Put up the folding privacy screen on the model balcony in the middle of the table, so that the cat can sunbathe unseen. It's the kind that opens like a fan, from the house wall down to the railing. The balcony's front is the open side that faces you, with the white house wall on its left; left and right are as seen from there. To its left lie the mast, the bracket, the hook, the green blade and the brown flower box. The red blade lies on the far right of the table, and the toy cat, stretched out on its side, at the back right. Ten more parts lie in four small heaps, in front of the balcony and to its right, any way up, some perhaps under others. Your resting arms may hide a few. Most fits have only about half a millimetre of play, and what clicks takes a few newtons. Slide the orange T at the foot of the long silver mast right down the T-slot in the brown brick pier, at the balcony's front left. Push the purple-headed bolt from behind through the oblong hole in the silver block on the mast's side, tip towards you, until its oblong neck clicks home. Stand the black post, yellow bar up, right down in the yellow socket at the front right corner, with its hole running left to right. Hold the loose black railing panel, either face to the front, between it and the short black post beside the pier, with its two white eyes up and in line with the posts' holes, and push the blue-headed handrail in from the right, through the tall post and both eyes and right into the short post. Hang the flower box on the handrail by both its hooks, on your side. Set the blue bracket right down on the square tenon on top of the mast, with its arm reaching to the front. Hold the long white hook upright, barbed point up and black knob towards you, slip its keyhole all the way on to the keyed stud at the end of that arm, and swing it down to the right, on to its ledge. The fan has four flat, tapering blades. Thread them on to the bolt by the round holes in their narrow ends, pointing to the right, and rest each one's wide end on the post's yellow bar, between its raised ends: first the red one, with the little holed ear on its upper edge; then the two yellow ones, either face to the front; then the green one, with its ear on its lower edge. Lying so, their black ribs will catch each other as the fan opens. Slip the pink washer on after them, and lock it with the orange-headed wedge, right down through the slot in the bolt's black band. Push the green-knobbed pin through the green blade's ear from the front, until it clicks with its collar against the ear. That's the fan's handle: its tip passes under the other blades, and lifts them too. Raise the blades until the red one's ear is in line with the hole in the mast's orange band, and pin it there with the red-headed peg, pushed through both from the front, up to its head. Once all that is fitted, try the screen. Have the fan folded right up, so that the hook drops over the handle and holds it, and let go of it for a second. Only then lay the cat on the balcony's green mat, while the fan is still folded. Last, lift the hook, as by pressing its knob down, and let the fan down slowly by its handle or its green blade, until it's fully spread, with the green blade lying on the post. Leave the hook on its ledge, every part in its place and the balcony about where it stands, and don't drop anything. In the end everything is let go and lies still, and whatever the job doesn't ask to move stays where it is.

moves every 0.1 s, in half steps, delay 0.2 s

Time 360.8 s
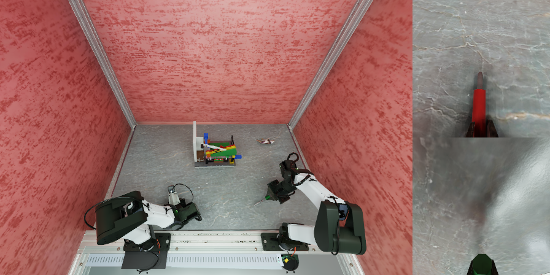C550 R577714326470595504549519415014 L459722331475558578595501530011

R475496544543452506490
R475498547543452506490
R474496549543452506490
R471492554544452504490
R470490556544452504490
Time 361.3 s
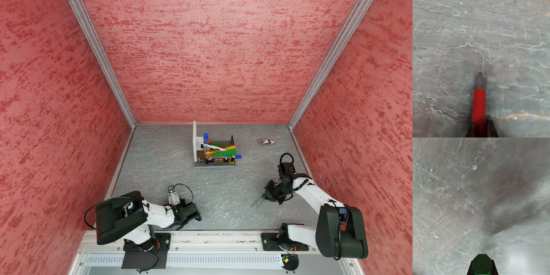C550 R574716329465593512568534435014 L459722331475558578595501530011

R470490556546452503490
R470490553546452503490
R468490552546452503490
R467488553547452501490
R467486553547452501490
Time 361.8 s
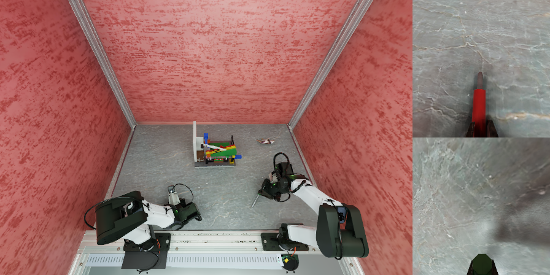C550 R570717334460590520581545461014 L459722331475558578595501530011

R468486552548452500490
R472488553551452497490
R475490553552452492490
R478492555555454489490
R483494556557454486490
